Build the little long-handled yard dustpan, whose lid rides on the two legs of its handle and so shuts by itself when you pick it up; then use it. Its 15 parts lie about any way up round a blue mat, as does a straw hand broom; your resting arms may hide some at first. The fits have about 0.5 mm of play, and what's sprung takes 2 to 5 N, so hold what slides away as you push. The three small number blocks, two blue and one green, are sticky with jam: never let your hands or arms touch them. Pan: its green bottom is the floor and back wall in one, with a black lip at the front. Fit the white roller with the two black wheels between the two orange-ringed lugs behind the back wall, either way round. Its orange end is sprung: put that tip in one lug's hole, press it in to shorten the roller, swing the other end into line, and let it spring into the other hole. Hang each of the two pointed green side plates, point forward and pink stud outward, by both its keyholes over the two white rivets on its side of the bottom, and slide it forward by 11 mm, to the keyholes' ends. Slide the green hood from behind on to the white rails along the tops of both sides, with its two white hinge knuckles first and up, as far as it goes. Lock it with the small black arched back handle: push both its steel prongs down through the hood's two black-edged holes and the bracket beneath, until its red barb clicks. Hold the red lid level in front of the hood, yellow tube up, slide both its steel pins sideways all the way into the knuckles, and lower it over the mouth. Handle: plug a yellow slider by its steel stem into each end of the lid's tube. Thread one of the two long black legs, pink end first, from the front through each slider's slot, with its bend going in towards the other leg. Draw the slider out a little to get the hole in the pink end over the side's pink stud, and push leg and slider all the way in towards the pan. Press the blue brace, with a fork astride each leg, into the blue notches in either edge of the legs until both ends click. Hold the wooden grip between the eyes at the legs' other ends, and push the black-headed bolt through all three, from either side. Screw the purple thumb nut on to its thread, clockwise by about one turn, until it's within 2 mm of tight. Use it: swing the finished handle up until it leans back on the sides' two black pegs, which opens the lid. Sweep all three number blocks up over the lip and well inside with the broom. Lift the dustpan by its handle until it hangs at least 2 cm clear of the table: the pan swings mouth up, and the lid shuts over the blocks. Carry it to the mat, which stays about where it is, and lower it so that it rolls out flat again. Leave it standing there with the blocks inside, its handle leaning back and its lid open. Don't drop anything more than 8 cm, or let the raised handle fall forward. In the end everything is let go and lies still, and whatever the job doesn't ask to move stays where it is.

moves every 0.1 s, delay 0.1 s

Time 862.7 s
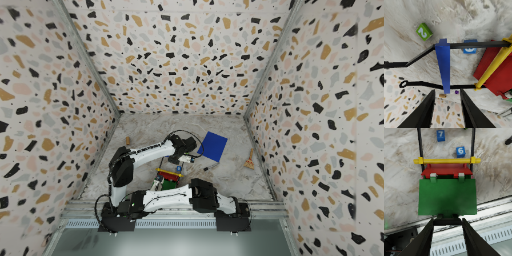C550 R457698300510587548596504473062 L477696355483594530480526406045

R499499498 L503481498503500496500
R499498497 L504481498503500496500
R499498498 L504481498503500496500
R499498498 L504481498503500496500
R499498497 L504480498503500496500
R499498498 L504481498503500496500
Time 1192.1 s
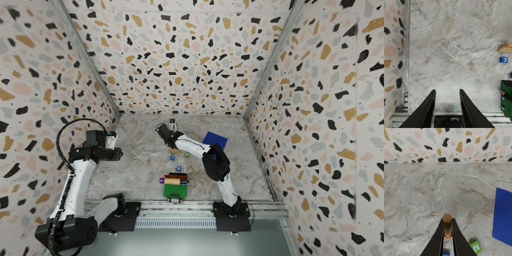C550 R470683390499565576600503499014 L400676344502585552600495503043

R490506477494479500490
R489507475494480500490
R489507474494481500490
R492507472494484500490
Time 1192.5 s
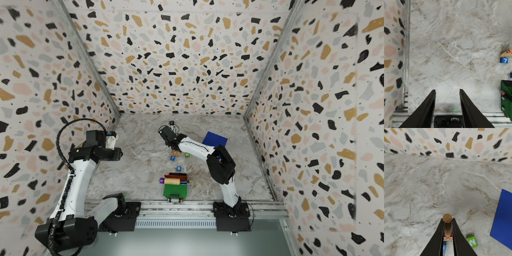C550 R469684383489568572599502513015 L400676344502585552600495503043

R494507472494486500490
R498507471494489500490
R501507472494492500490
R504507472494496500490
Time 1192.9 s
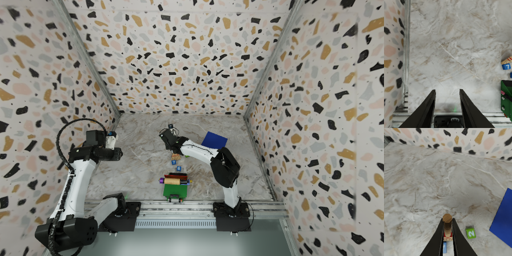C550 R469685375483571568597502523015 L400676344502585552600495503043

R507508473494500500490
R511509473493504500490
R515511475493508499490
R519511478493512498490
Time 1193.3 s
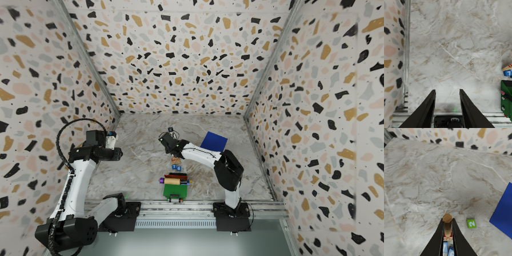C550 R469684368482573566597504523015 L400676344502585552600495503043

R521511481493515498490
R523511482493517498490
R523509484493518498490
R521507483493517498490
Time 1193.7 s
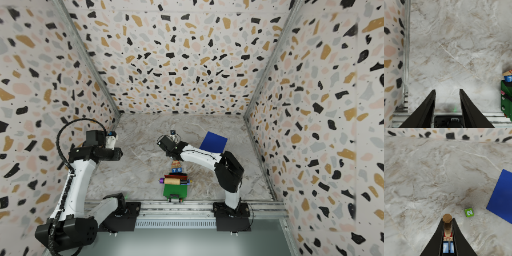C550 R473686364490576564599505509015 L400676344502585552600495503043

R519507482493515498490
R514506481494511498490
R511506481494507497490
R509506480494504497490
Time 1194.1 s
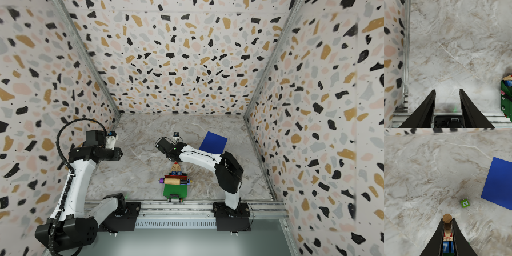C550 R476686361497578562600506497015 L400676344502585552600495503043

R507504481494502498490
R507504480494501498490
R506504479494501498490
R506506479493500498490
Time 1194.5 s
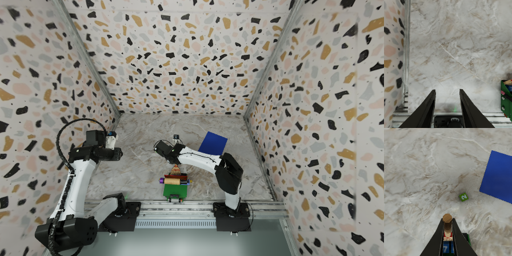C550 R476687356500581559600505493015 L400676344502585552600495503043

R506508480493500498490
R507509482493500498490
R507509485493500498490
R507510484493500498490
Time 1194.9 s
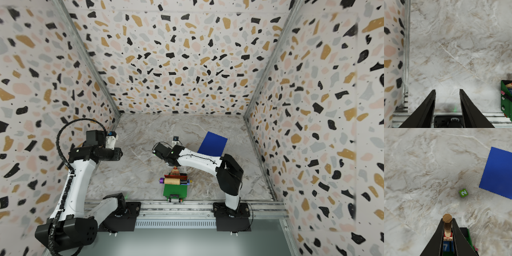C550 R476687352500581558600505493015 L400676344502585552600495503043

R507511483493499497490
R507511482493499497490
R508511482493499497490
R508511485493499498490
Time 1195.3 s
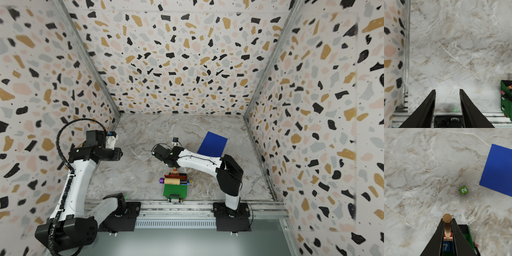C550 R476687350500582557600505493015 L400676344502585552600495503043

R508510488493499498490
R507510489494499498490
R507510490494499498490
R507510490494499498490
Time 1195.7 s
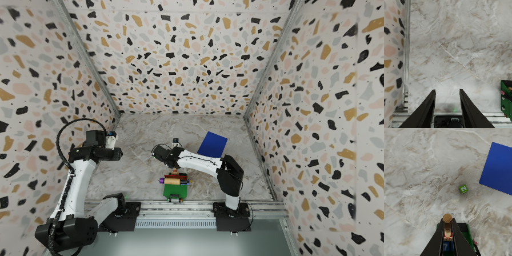C550 R476687349500583556600505493014 L400676344502585552600495503043

R507510490494499498490
R507510490494499498490
R507510490494499498490
R506508492495500498490
R505506495497500498490
R503503497
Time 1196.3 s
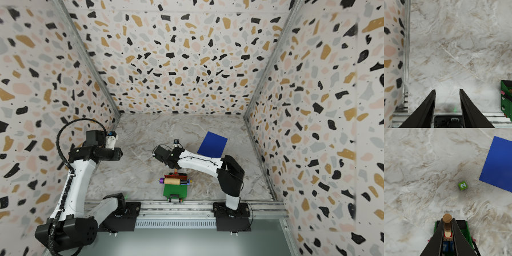C550 R477689347500585553600505493015 L400676344502585552600495503043

R503502499
R502502499
R502502499
R502502499
R502502499
R502502499
R502502499
R502502499
R502502499
R501502500
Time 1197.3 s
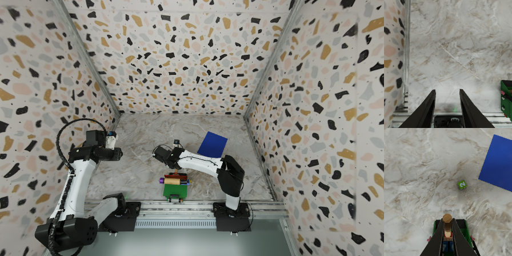C550 R477689347500585552600504492015 L400676344502585552600495503043

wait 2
R500499509
R500496519501499501490
R500487528
R499479537
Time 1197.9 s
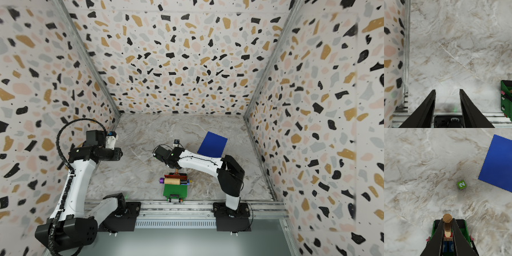C550 R478689348501586551600503493014 L400676344502585552600495503043

R495474535
R495478528
R497487520499497497490
R498491518498497496490
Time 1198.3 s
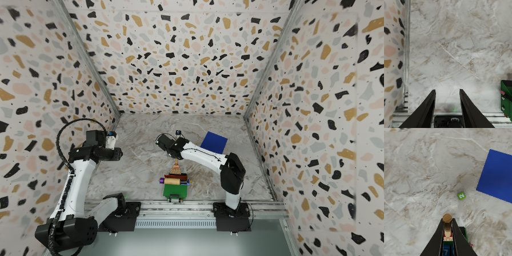C550 R478680357497584554599508492015 L400676344502585552600495503043

R501496525501498497490
R503499532504498498490
R506502541508498499490
R505501549511498500490
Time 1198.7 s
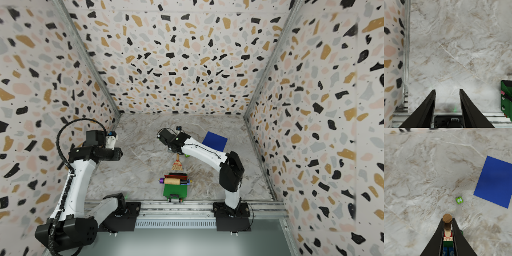C550 R480676363498584554600506494014 L400676344502585552600495503043

R504502550512498500490
R507500552514498500490
R507499551515499499490
R508499548515499498490
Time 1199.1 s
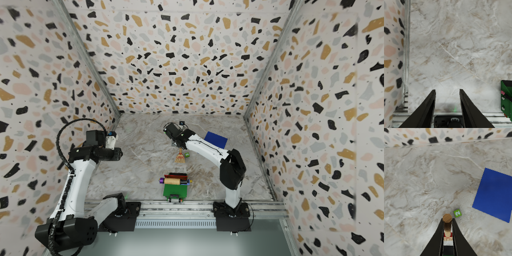C550 R484676374497580560600507495015 L400676344502585552600495503043

R506497541514500499490
R505500536512500499490
R504502531511501499490
R505501529510501499490
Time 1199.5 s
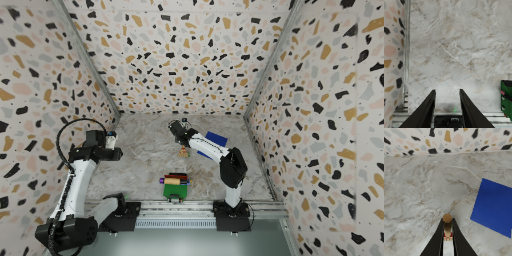C550 R487677382497574567600506497015 L400676344502585552600495503043

R504501527509501499490
R504502525509502499490
R502501521508502499490
R503502520507502499490
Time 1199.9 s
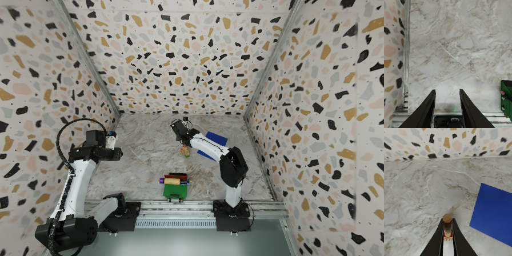C550 R489677386498571570600506497015 L400676344502585552600495503043

R504502520507502499490
R505503522507502499490
R505503520507502499490
R503502518506502499490
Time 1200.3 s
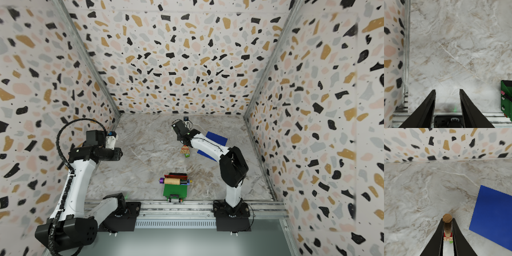C550 R490678388498570572600506498015 L400676344502585552600495503043

R501501516505502499490
R501500515505502500490
R501501515505502500490
R501501514505502500490
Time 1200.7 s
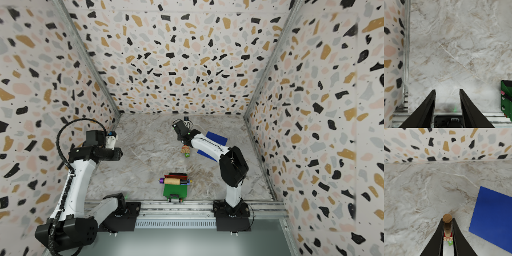C550 R490678389498569572600505498015 L400676344502585552600495503043

R501501514505502499490
R501501513504503499490
R501501513504503500490
R501501513504503500490
R500501513504502500490
R500501513504502500490
R500501513504502500490
R500501513504502500490
R500501513504502500490
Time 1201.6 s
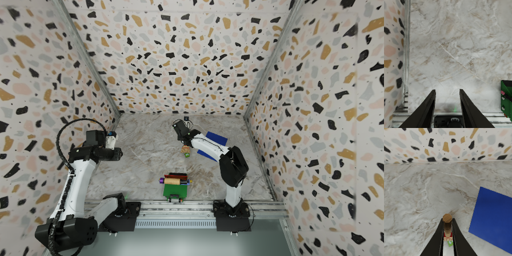C550 R490678389498569573600505498015 L400676344502585552600495503043

R501500512504502500490
R501498509503502500490
R500496505
R499496503
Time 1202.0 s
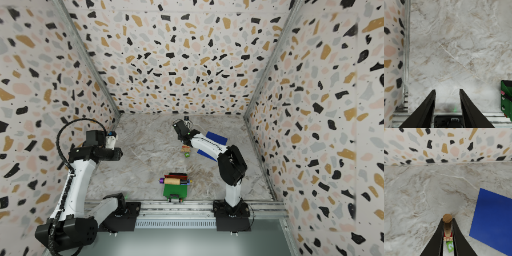C550 R491679392500567574600505496015 L400676344502585552600495503043

R499496503
R498496503
R498496503
R498496503
R498496503
R498496503
R498495503
R498495502
R499495502
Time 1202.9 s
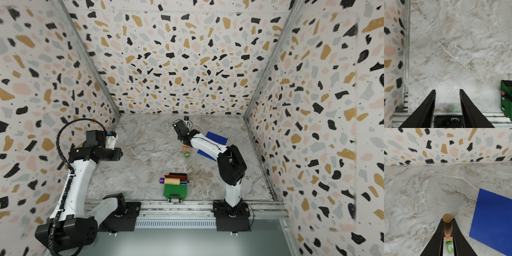C550 R491679392500567574600504496015 L400676344502585552600495503043

R499497501
R499497501
R499497501
R499497501
R499497501
R499497501
R499497500
R499498500
R500498500
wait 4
R500501503501500500490
R500503506501501499490
R500508506
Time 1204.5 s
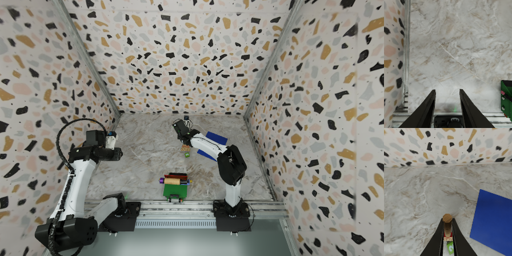C550 R491679393500566575600505496015 L400676344502585552600495503043

R500513504
R501515502
R502517501
R503517499
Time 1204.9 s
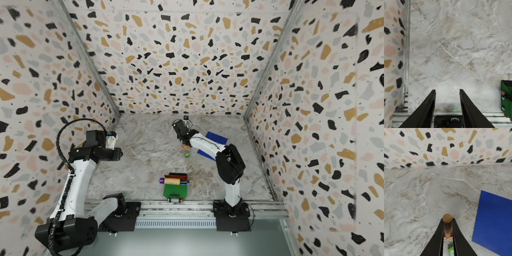C550 R490680394500565576600505495015 L400676344502585552600495503043

R504516498
R506514488497506498490
R509512478496511499490
R511512472495515499490
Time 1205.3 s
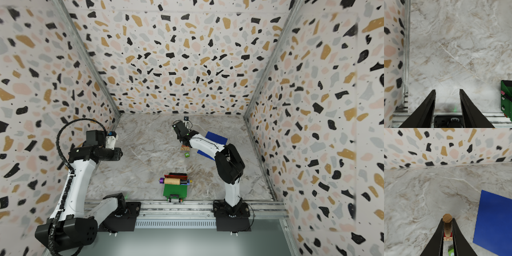C550 R490681395501564576600505494015 L400676344502585552600495503043

R511512468494517499490
R511510467493516499490
R511507468493516499490
R509508467493514499490
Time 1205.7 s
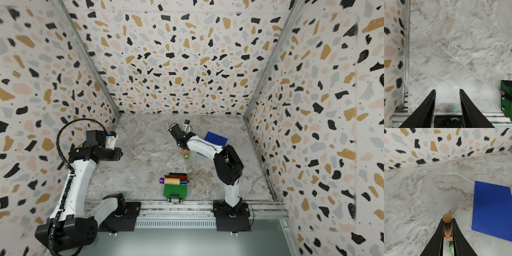C550 R492683389512567574597506479015 L400676344502585552600495503043

R506508467493512499490
R504508467493509498490
R503508467493507498490
R501508467493504497490
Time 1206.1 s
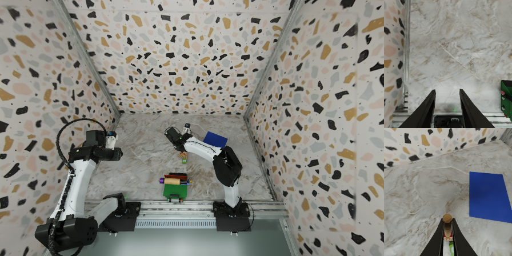C550 R492684382517569570595508470015 L400676344502585552600495503043

R499508466493502497490
R497509465492498498490
R495510464491495498490
R494511463490491498490
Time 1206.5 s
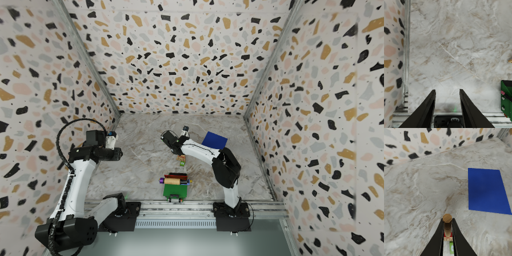C550 R489684377519569569594507468014 L400676344502585552600495503043

R493511463489488498490
R493512465488485498490
R492512468488484498490
R492511470489483498490
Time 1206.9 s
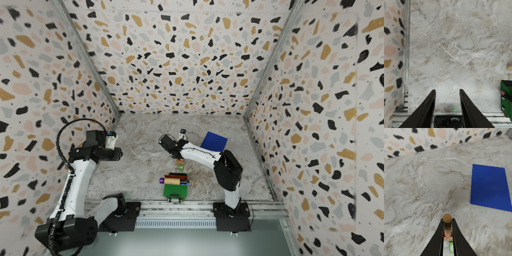C550 R485684370512572569597507477014 L400676344502585552600495503043

R491511470489482498490
R494510468489486498490
R497509467489490498490
R500507466489493498490
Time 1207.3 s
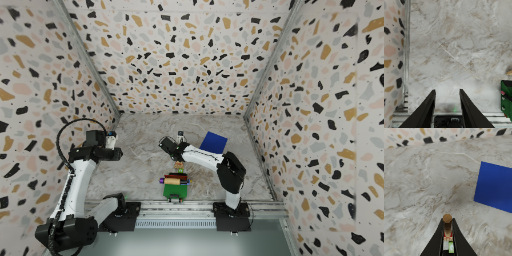C550 R482685364503574567599506488014 L400676344502585552600495503043

R503507465489495498490
R506507465489497498490
R508506466490498498490
R509507466490499498490
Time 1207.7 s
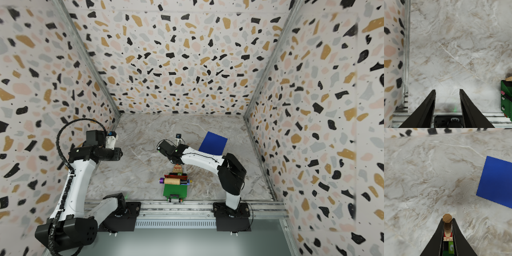C550 R479686358500578563600505493015 L400676344502585552600495503043

R510508466490499498490
R511508471491499498490
R511510471491500497490
R511511471490500497490
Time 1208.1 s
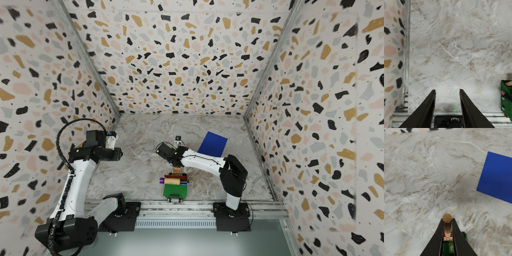C550 R479686354499579562600507493014 L400676344502585552600495503043

R511512470490499496490
R511512472490499496490
R511513471489499496490
R512514470489499496490
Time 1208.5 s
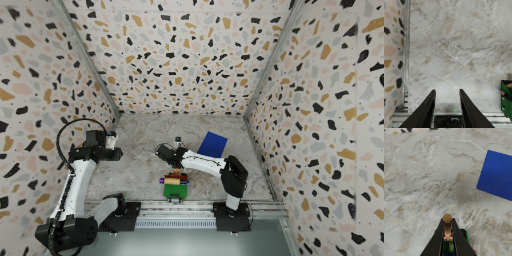C550 R479685352499579562599507493014 L400676344502585552600495503043

R512515469489499496490
R512515468488498496490
R512516470488498495490
R512512477490499495490
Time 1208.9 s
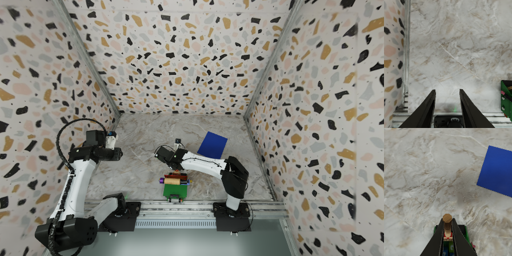C550 R479686349498580560599508493015 L400676344502585552600495503043

R512511479491499496490
R512511480491499496490
R512511480491499495490
R512511480491499495490
R512511480491499495490
R512511480491499496490
R512511480491499495490
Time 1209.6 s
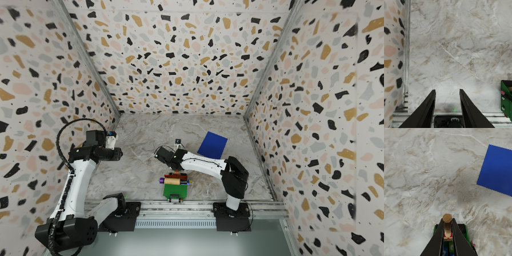C550 R479687348498581559599508492014 L400676344502585552600495503043

R511510482492499495490
R511509484493499495490
R511509484493499495490
R511509484493499495490
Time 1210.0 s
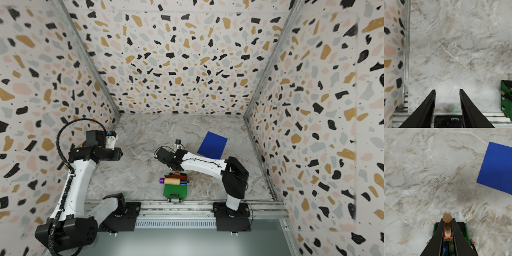C550 R479687347498581558599508492014 L400676344502585552600495503043

R511509485493498495490
R511509485493498495490
R510509485493498495490
R510509485493498495490
R510509485494498495490
R510509485494498495490
R510509486494498495490
R511509486494499495490
R511509486494499496490
R511509486494499496490
R511509486494499495490
R510508487494498495490
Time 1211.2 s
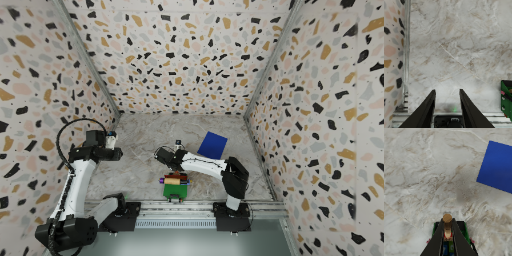C550 R479687347498582558599508492014 L400676344502585552600495503043

R510508487494498495490
R510508487494498495490
R510508487494498495490
R510508487494498495490
R510508489495499496490
R508506491496499496490
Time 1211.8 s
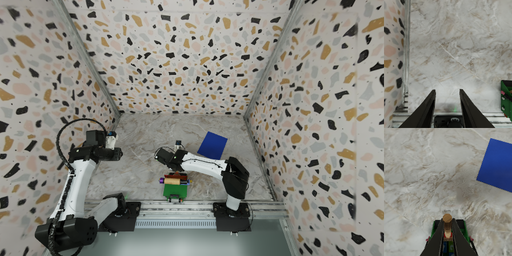C550 R479688345498583556599507493015 L400676344502585552600495503043

R506505495497500497490
R505504497498500497490
R504503498
R502501501
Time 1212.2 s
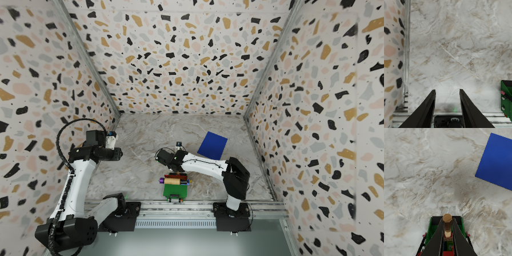C550 R481689343500585552600504493015 L400676344502585552600495503043

R502501502
R501500503
R500500503
R500500503
R500500503
R501497513
R501495522
R500487531
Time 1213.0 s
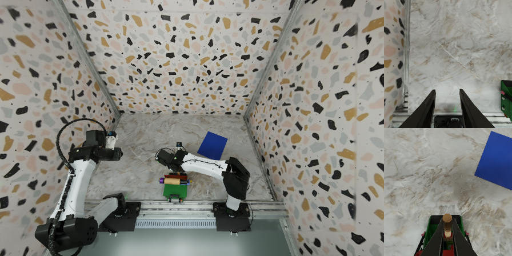C550 R481689342500586552600503494015 L400676344502585552600495503043

R499479539
R495473537504500501490
R495473530503499501490
R496476525503499500490
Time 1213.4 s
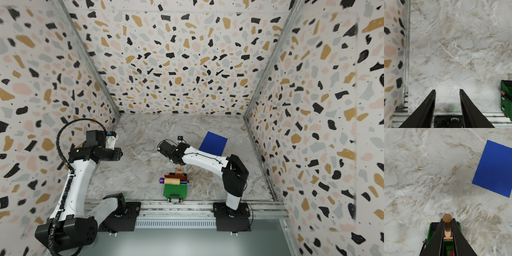C550 R482685351501586551600503492015 L400676344502585552600495503043

R497478523
R502483518502495497490
R505487513503491495490
R507491508503488492490
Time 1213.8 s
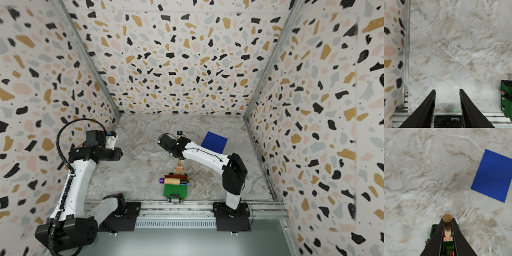C550 R482680355501586551600502495014 L400676344502585552600495503043

R508490506504486492490
R511488505504485492490
R512485505505484492490
R512482506506483493490
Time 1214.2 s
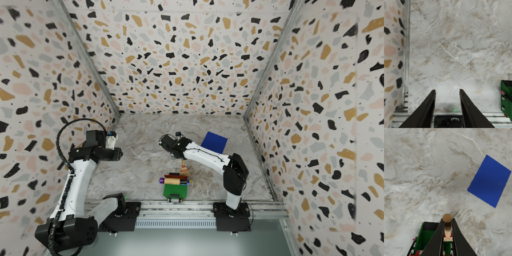C550 R485682353503587550599491509014 L400676344502585552600495503043

R512482506506482492490
R512487506505481491490
R512490507505480490490
R514497506502480489490
